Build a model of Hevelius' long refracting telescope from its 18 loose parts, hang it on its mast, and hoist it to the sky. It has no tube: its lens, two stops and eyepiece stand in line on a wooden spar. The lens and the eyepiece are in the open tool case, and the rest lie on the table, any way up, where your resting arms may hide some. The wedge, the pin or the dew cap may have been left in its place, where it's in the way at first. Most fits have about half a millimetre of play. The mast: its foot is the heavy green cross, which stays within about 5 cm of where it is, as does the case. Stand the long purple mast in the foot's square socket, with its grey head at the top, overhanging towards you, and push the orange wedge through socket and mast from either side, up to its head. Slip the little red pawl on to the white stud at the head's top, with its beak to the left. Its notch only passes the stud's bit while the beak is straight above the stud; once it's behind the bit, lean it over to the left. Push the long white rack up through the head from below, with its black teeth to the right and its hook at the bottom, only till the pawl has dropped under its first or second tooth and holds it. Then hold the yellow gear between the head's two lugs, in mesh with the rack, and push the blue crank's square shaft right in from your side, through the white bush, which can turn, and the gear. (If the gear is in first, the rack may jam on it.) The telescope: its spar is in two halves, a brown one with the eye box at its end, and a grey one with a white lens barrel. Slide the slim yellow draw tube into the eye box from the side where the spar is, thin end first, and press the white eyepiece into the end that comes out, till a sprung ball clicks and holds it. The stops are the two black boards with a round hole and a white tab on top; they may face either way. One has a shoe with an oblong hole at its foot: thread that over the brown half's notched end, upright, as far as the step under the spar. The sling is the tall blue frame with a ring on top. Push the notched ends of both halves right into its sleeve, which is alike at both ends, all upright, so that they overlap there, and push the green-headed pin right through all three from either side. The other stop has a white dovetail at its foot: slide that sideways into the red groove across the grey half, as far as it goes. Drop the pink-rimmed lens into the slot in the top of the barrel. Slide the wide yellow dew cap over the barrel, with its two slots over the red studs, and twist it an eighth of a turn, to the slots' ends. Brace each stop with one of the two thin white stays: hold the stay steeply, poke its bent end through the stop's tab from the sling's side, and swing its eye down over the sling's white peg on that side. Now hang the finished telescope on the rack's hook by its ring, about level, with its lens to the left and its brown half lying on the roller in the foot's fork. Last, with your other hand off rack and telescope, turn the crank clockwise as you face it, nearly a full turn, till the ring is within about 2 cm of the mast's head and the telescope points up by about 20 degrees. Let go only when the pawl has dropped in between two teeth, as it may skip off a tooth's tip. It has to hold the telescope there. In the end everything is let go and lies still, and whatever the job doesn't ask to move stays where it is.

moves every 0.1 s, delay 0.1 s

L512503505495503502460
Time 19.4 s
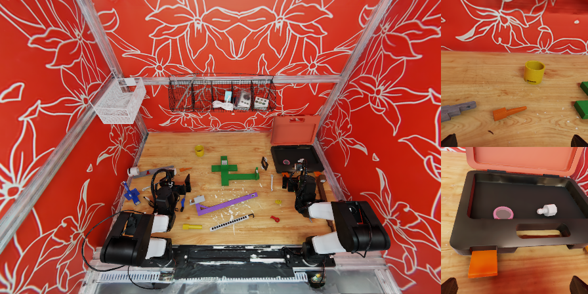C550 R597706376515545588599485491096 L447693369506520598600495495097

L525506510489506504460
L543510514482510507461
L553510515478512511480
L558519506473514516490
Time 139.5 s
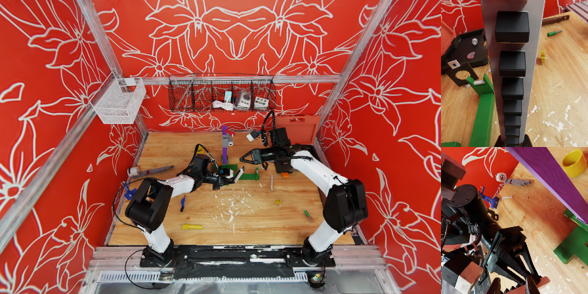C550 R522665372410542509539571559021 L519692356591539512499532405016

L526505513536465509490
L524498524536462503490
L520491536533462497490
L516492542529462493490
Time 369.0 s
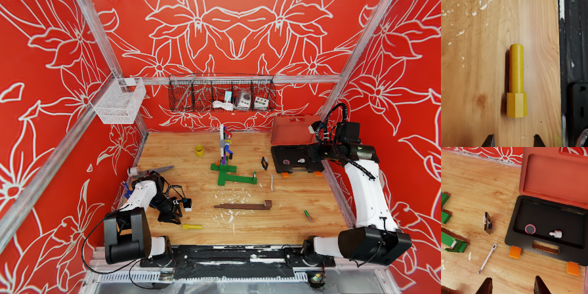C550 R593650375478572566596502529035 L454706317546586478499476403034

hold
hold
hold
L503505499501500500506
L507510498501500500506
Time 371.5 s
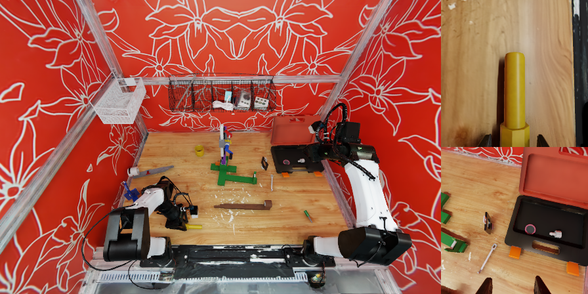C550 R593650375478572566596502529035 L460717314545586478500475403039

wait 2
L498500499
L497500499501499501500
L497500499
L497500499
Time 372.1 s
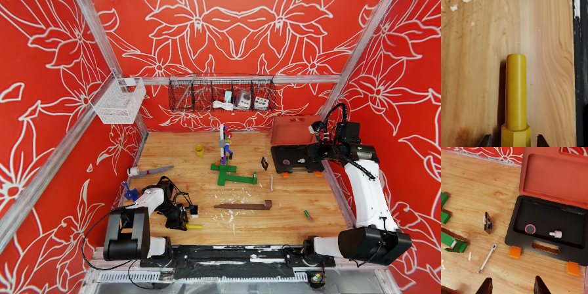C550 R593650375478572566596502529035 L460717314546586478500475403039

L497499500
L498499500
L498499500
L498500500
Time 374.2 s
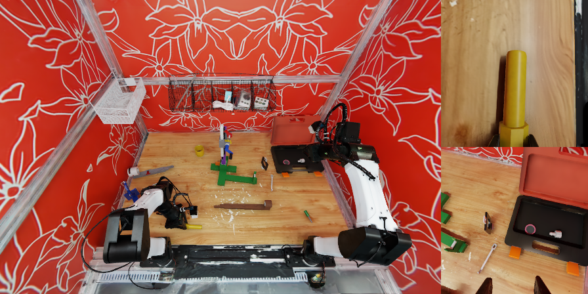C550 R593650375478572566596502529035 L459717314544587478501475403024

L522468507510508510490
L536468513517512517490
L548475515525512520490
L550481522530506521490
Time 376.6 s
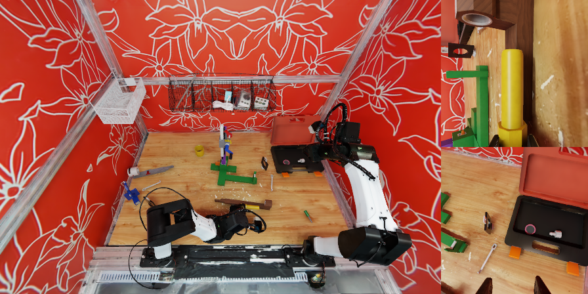C550 R593650375478572566596502529035 L528712337545548575494585448024

L509481503503499490490
L507485502502499492490
L505490501501500495490
L503494500500500497490
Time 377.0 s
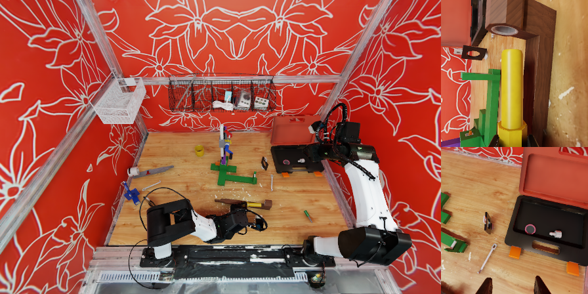C550 R593650375478572566596502529035 L530708337548543577501587451024

L502497500
hold
hold
hold
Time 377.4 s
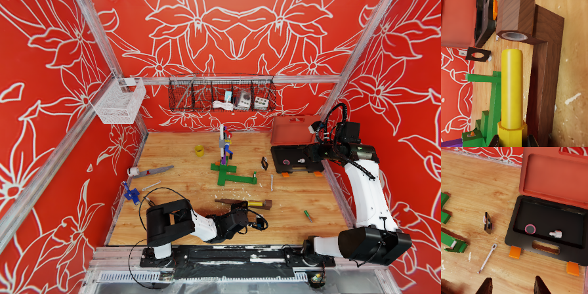C550 R593650375478572566596502529035 L530707338549542577503587451024

hold
R491511496498493497514
R482523492496485495514
R472540484494475492507
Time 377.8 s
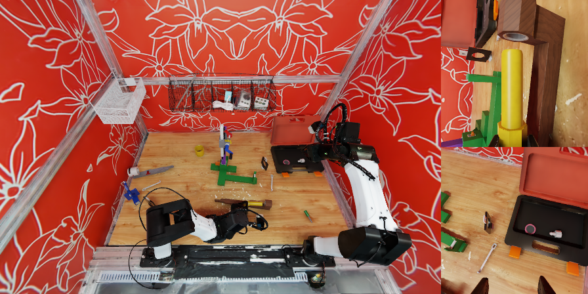C550 R592653375477573564595501533048 L530707338549542577503587451024

R464549478493466490500
R460551471494460490500
R459549467495456490500
R460548461496454492500
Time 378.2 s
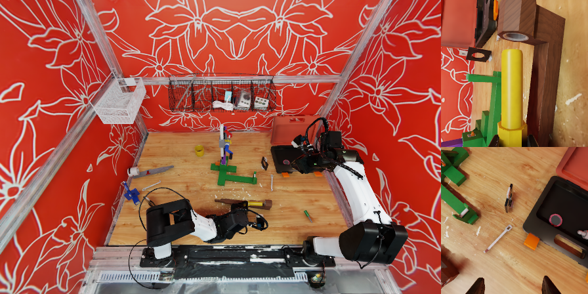C550 R581671367466582546578498563048 L530707338549542577503587451024

R461547456497453494500
R464546450497453496500
R466544446497453498500
R469538447497457501500
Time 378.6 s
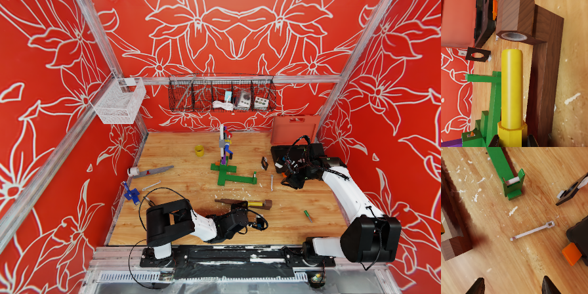C550 R570688354456587522542498591048 L530707338549542576502587450024

R472533450498461502500
R477527458498469503500
R480523466499475504500
R487512479500484504500
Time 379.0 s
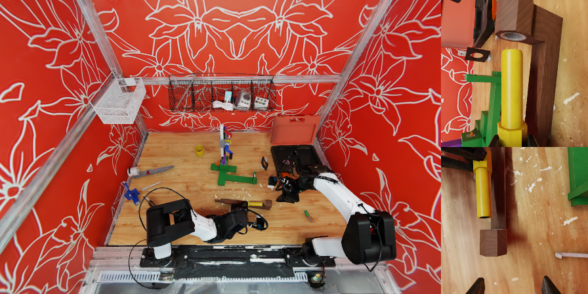C550 R563699341452587504510501600048 L530707337549542576502587450024

R491504488500490504500
R494499493500495503500
R495499493499496503500
R496499491498497503500
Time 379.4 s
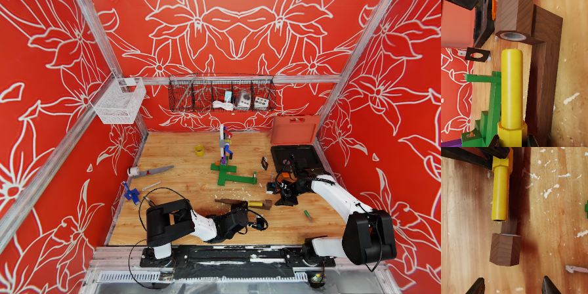C550 R562700340451587503504498600048 L530707337549542576502587450024

R496500491497498503500
R497500491497498502500
R498500493497499501500
R499500495
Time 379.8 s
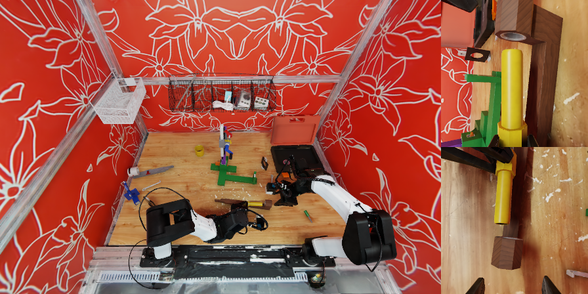C550 R561700340449586502501499600048 L530707337549542576502587450024

R500500496
R500500497
hold
hold
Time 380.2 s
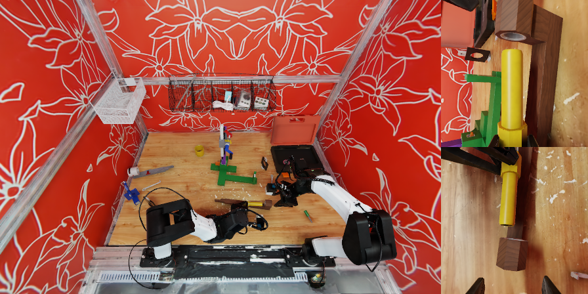C550 R561700339448586500501501600048 L530707337549542576502587450024

hold
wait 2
R497506500500504500500
R495511500500508500500
R491517501501512500500
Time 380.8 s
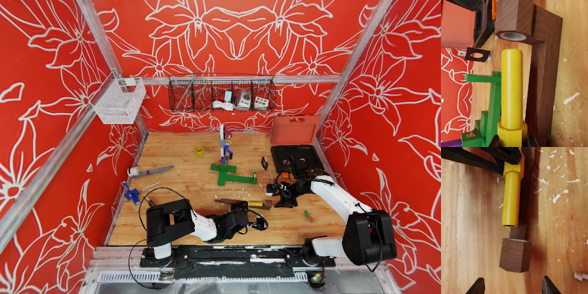C550 R560702336448586498502503600048 L530707337549542576502587450024

R491516507503514500500
R493511512504513500500
R495512512503509499500
R497513510501507498500
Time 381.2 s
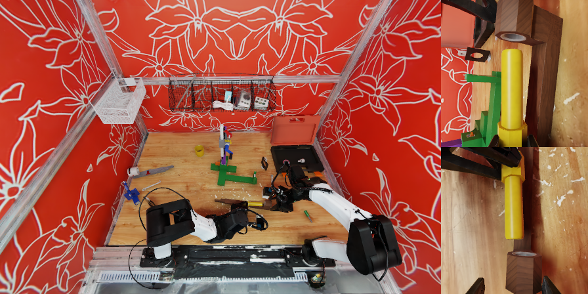C550 R557705336447585505512501599048 L530707337549542576502587450024

R497514507501504498500
R498512509501504498500
R498511508501503498500
R498511508501503498500
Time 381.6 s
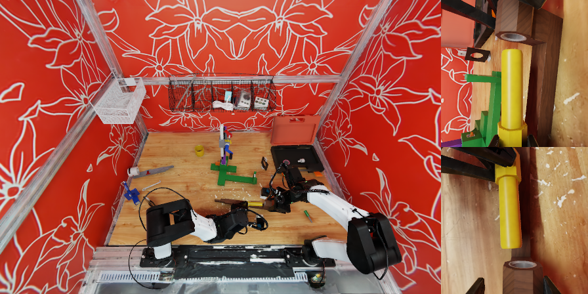C550 R556708336447585506513502599048 L530707337549542576502587450024

R498511507501502498500
R499510507501502498500
R500508507501502498500
R501506507501502498500
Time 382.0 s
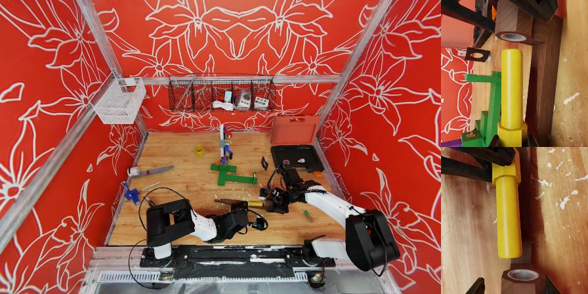C550 R554710337447585505513502599048 L530707337549542576502587450024

R501504507501502498500
R502504507502502498500
R502503507502502498500
R502503507502502498500
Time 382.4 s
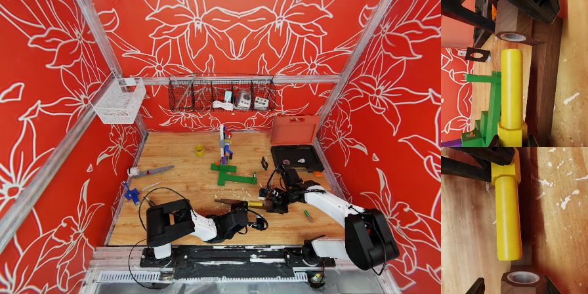C550 R554711337447585506514502599048 L530707337549542576502587450024

R501503506
R501502504
R501501503
hold
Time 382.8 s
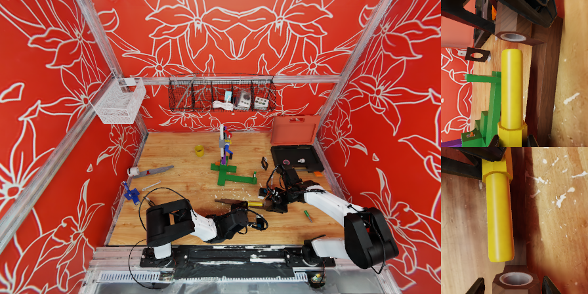C550 R555711338449586508515500599048 L530707337549542576502587450024

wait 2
R501498499
R501496498500499499500
R501496498
R501496498
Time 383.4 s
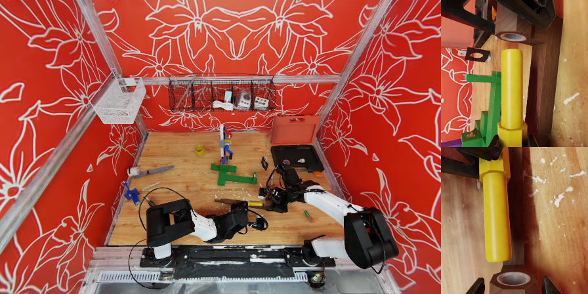C550 R555711338449586508515500599048 L530707337549542576502587450024

R500495499
R500495499
R499495500
R499495502
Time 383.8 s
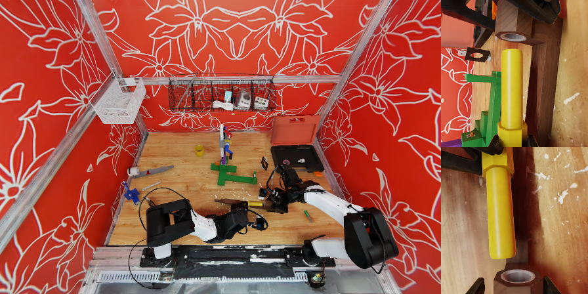C550 R555712337450586506515502599048 L530707337549542576502587450024

R499495503
R499496503
R499498501
hold
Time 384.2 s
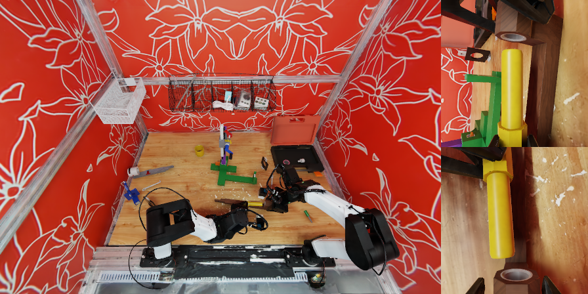C550 R555710338450586507515500599048 L530707337549542576502587450024

hold
hold
R500501500500500500460
R500500500500500500460
R500500500500500500470
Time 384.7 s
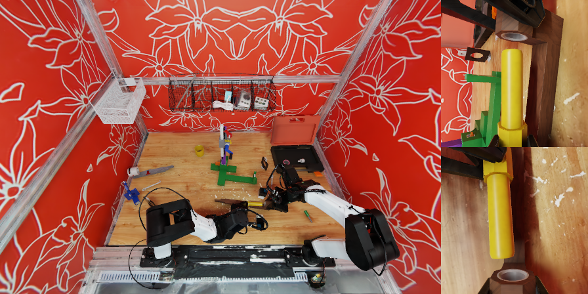C550 R555710338450586508515500599032 L530707337549542576502587450024

R500501500499500500469
R500500500499500500469
hold
hold
hold
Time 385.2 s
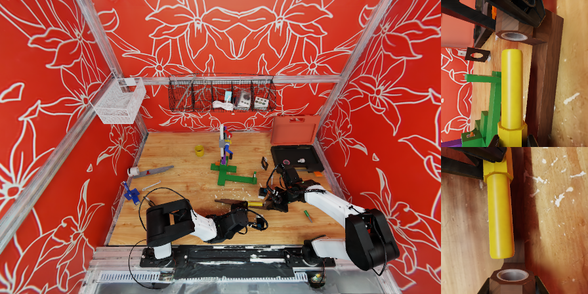C550 R555710338450586507515500599032 L530707337549542576502587450024

hold
hold
hold
hold
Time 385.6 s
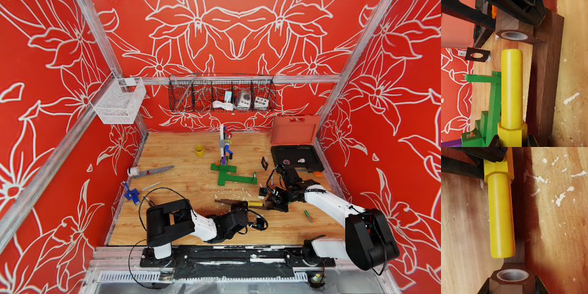C550 R555710338450586507515501599032 L530707337549542576502587450024

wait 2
L501499504501501502490
L502499508502502504490
L503499507502503504490
L503501508501503506490
L503504508501504507490
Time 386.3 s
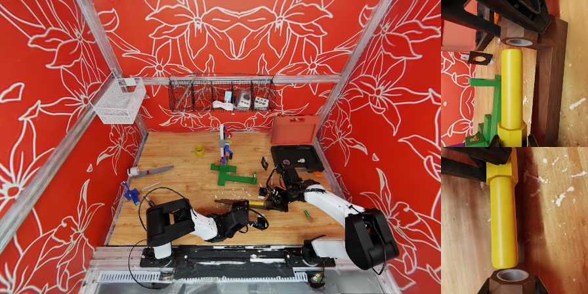C550 R555710338450586507514501599032 L532706339550542576500588452024

L503504507501504507490
L504506503501504506490
L504508499500503506490
L505509498500502505490
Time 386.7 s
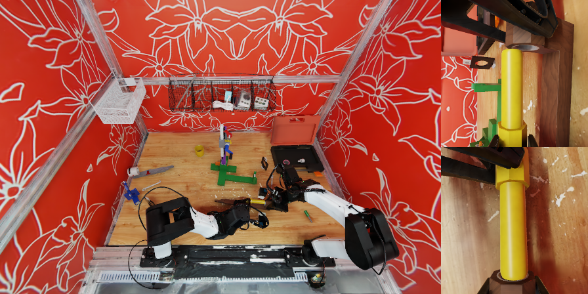C550 R555710338450586507514501599032 L533704340551542575497588453024

L503510498500501504490
L500511499499501504490
L500511499499501504490
L500511500499501504490
L500511500499501504490
L500511499499501504490
L500510499499501504490
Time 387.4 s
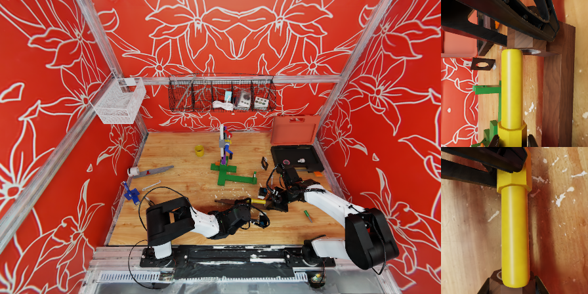C550 R555710338450586507514501599033 L534705340551543575495588453024

L500507499
L500504500
hold
hold
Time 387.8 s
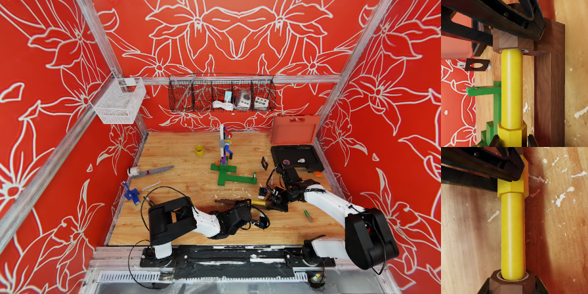C550 R555710338450586507514501599033 L534707340550545574493588452024

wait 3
L501500500
L503500500
L504500500
L504499500
L503499500
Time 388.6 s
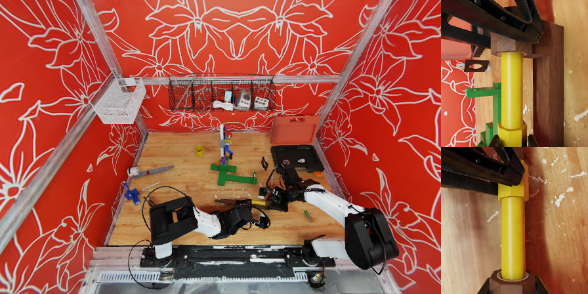C550 R555710338450586507514500599033 L535707340550545574492588452024

hold
hold
hold
hold
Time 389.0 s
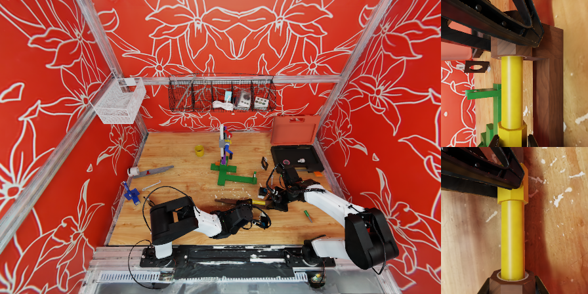C550 R555710338450586507514500599033 L536707340550545574492588452024

hold
R500501498
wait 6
L504500499500499499507
L508500499
